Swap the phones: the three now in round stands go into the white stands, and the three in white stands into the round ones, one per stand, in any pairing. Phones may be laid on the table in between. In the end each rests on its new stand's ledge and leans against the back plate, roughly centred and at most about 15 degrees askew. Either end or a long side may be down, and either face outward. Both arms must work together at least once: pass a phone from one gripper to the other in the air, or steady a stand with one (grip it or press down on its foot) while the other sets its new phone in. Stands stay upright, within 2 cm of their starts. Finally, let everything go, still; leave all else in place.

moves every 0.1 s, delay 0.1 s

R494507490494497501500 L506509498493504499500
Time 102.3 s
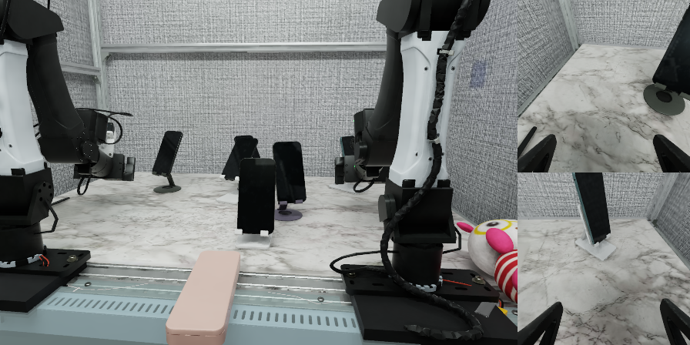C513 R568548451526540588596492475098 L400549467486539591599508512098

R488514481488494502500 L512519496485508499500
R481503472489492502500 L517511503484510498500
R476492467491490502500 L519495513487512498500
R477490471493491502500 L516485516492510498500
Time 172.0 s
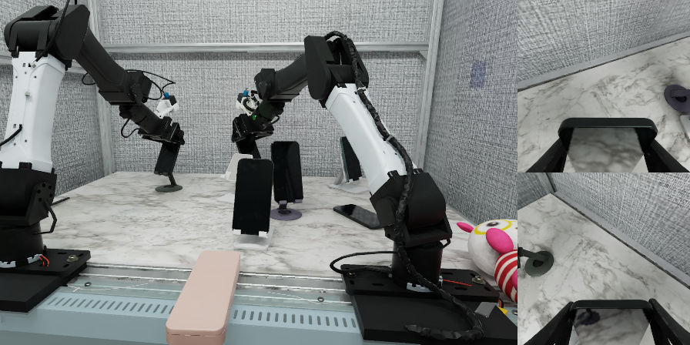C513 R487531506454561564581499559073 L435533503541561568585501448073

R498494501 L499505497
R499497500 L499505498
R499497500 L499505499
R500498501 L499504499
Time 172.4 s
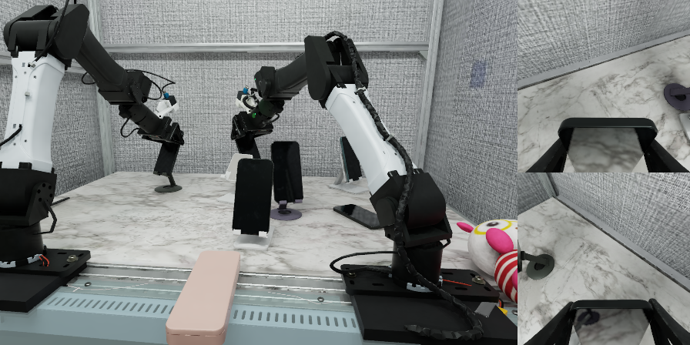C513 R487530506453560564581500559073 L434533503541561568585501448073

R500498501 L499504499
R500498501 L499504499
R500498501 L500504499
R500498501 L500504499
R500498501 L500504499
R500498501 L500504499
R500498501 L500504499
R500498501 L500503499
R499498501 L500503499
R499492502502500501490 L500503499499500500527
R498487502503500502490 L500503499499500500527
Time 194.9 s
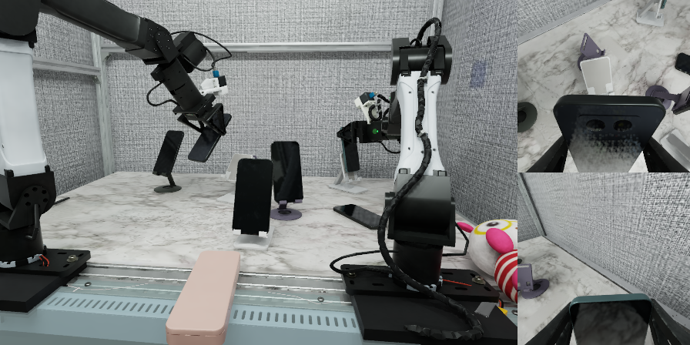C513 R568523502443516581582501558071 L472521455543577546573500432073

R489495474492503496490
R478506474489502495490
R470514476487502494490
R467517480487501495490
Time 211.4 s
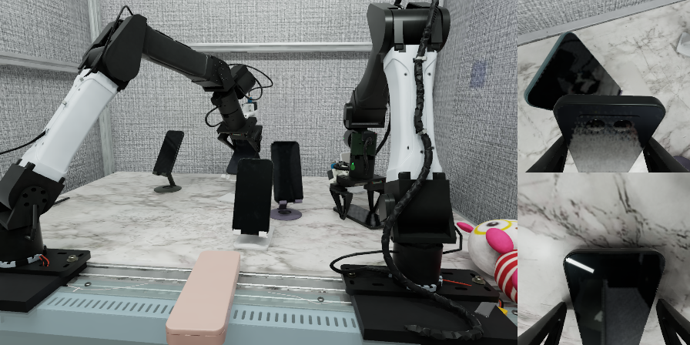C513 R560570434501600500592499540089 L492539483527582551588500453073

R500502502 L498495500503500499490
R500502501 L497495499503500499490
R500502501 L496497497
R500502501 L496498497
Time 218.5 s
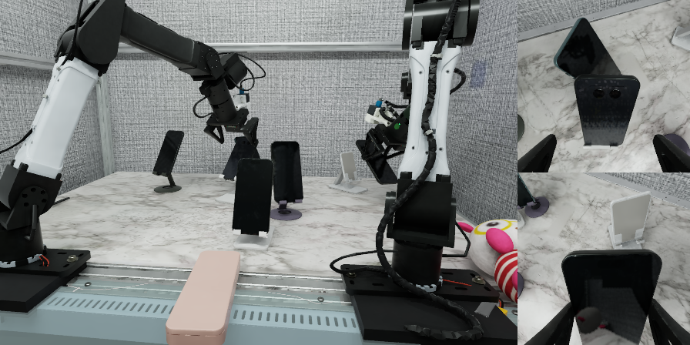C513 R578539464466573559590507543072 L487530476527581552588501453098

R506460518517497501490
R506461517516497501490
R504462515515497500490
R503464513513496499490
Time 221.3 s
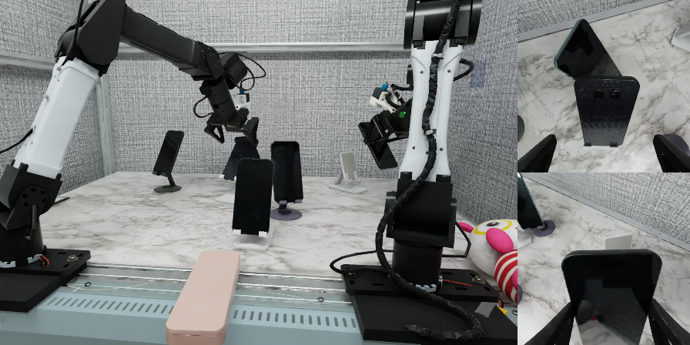C513 R580528470463562569588500547072 L487530476527581552588501453098

R496489524514496506490
R493491529515494508490
R491498530514493510490
R490503531513493512490
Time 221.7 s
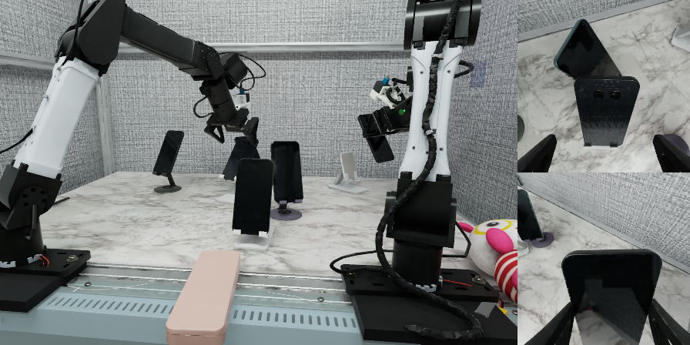C513 R580524476460551576587496549072 L487530476527581552588501453098

R489502531513492512490
R488499531514492512490
R486498530513492511490
R485497530513492510490
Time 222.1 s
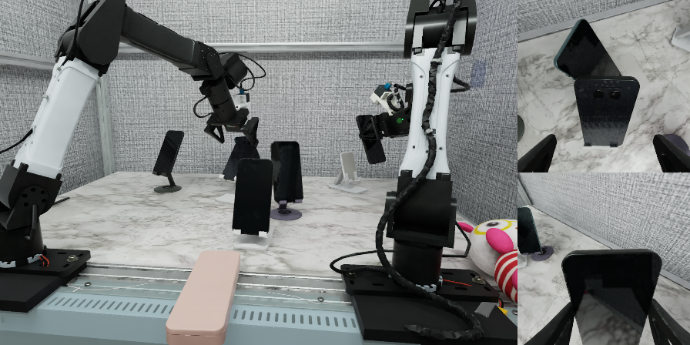C513 R579525484452538579585498552072 L487530476527581552588501453098

R485500529511493509490
R486504529509494509490
R484508527506495507490
R482511526503496505490
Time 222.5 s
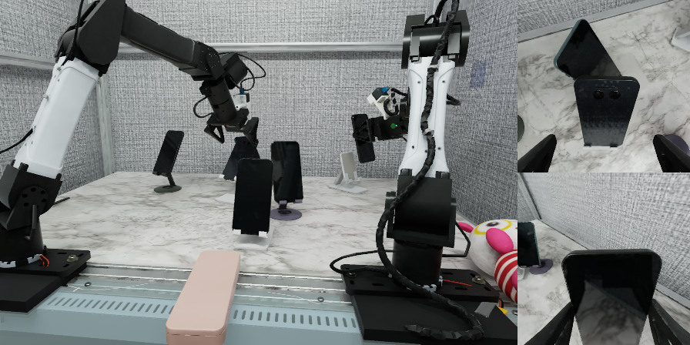C513 R576526493446527580583498556072 L487531476527581552588501453098

R481511522502497504490
R481512520502497503490
R485516516
R489519514
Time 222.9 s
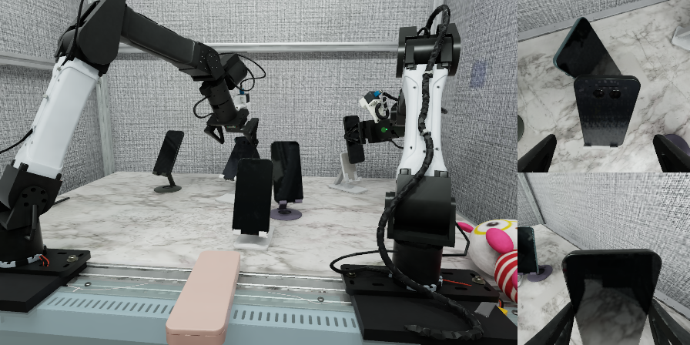C513 R571527498443524579581498559072 L487531476527581552588501453098

R493522511499500501490
R495523509
R497523507498501500490
R498524505
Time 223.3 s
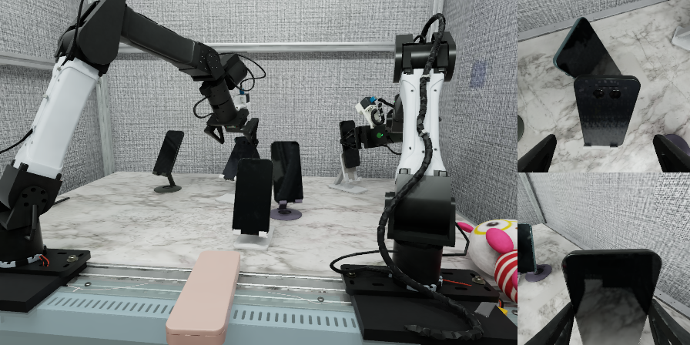C513 R570531499442524578580499560072 L487531476527581552588501453098

R498524504
R498525503
R498524502
R498525501497501501490
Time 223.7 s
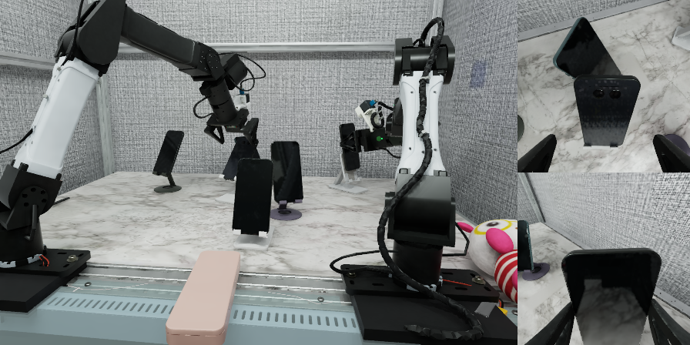C513 R571533500442524578580498560072 L487531476527581552588501453098

R498527500496501501490
R498528499496501501490
R499529498496501501490
R500529496496501501490
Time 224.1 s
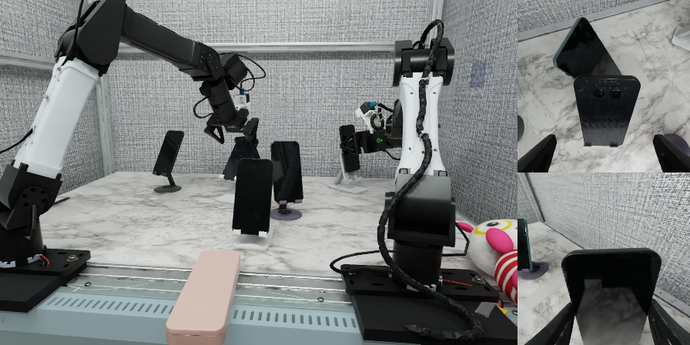C513 R571534500442524578580498560072 L487531476527581552588501453098

R499528496496501501490
R498527496495500500490
R499525496495501500490
R499525497495501500490
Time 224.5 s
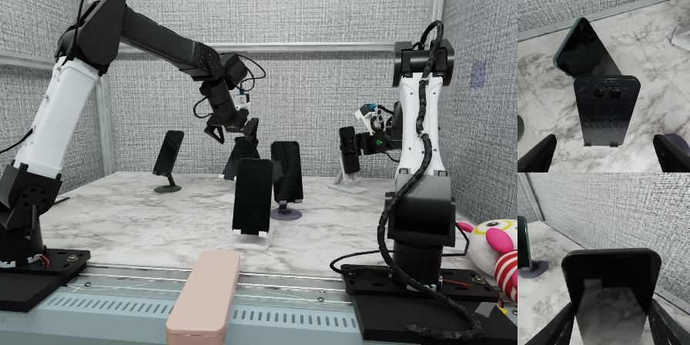C513 R571535500442524578580497560072 L487531476527581552588501453098

R499524497495501501490
R499524497494501501490
R499525497494501501490
R499523497495501501490
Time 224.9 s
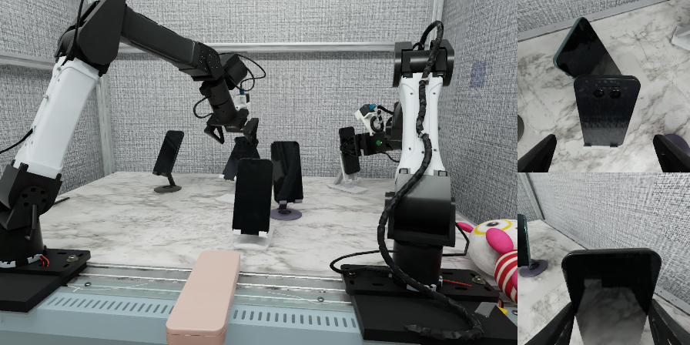C513 R571536499442524578580497560072 L487531476527581552588501453098

R499522497495501501490
R499522497495501501490
R499521497494501501490
R500521497494501501490
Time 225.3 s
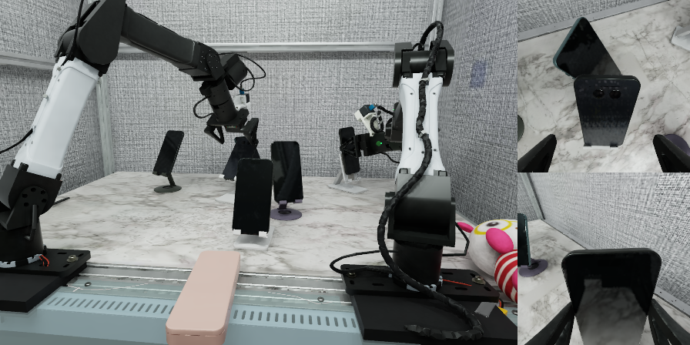C513 R570536499442523578580496560072 L487531476527581552588501453098

R500521497493501501490
R500510498496501501490
hold
hold
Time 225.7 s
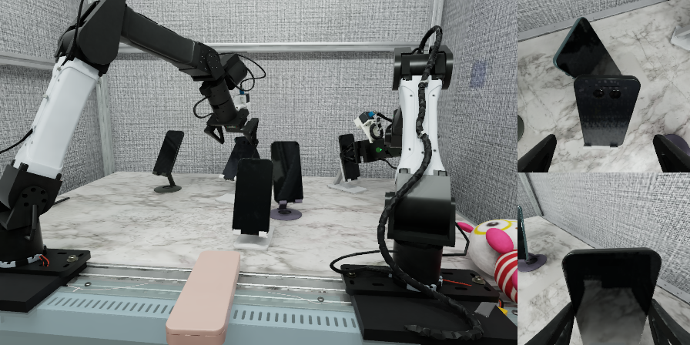C513 R571541499443526578580498560072 L487531476527581552588501453098

R500500499498501501527
R500500499498501501527
R500496499499500501518
R500485503504499499500
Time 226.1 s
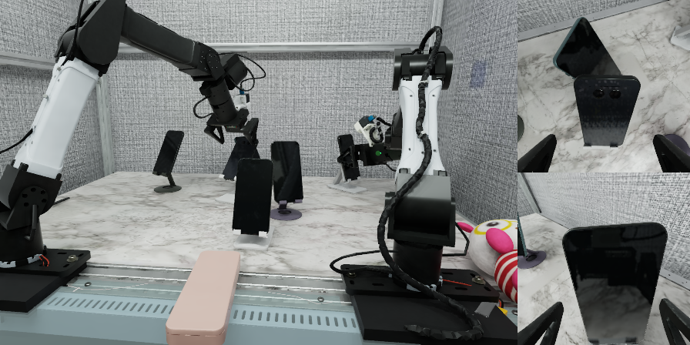C513 R571546497444531577582505558097 L487531476527581552588501453098

R501479500507497499500
R503477496507497499500
R506475492507497499500
R509473489507497499500
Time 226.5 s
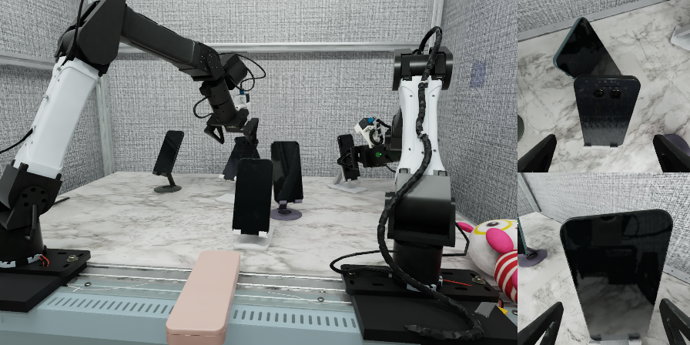C513 R571547496444532576581506558097 L487531476527581552588501453098

R510470487507497499500
R508466489507497499500
R507460489508497498500
R507459488508497498500
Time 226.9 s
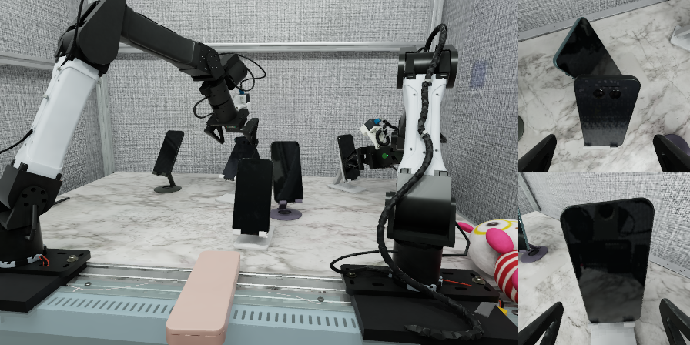C513 R575546494444532577582506557097 L487531476527581552588501453098

R505464489508497499500
R503469492507498499500
R499474495507497499500
R497475497507497499500
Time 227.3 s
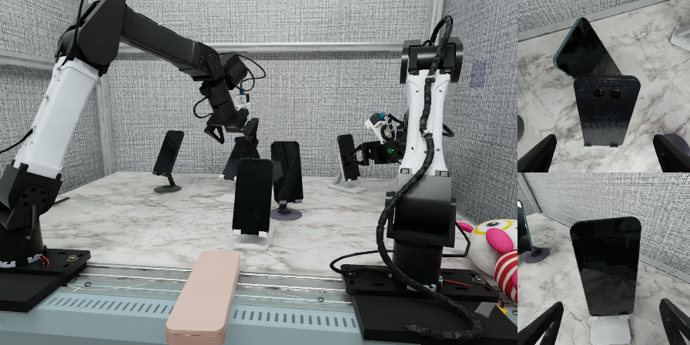C513 R576543491445531577582505557097 L487531476527581552588501453098

R498474498507497499500
R498474498507497499500
R498476499507497499500
R500482500505498499500
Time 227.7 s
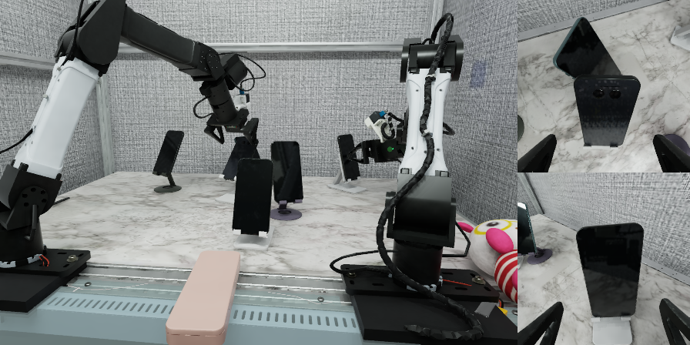C513 R576539491443529577581503559097 L487531476527581552588501453098

R501491500503499499500
R502498500
R502501501
hold
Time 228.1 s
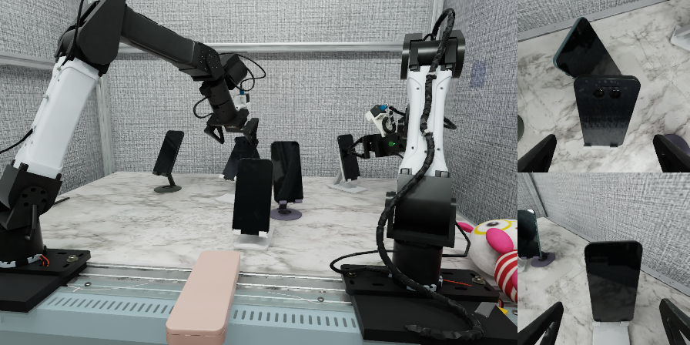C513 R576537491442527577580501560097 L487531476527581552588501453098

hold
hold
hold
hold
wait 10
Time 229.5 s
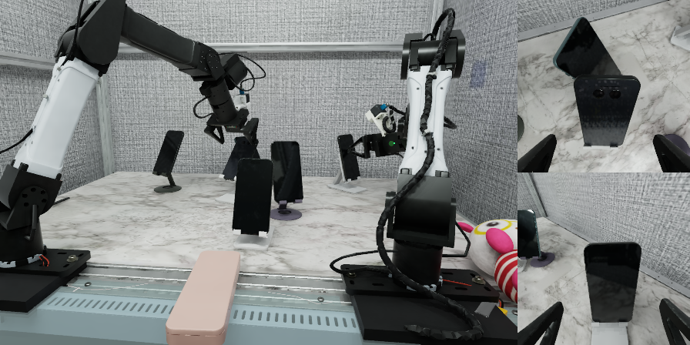C513 R576536491442527577580500560097 L487531476527581552588501453098

done
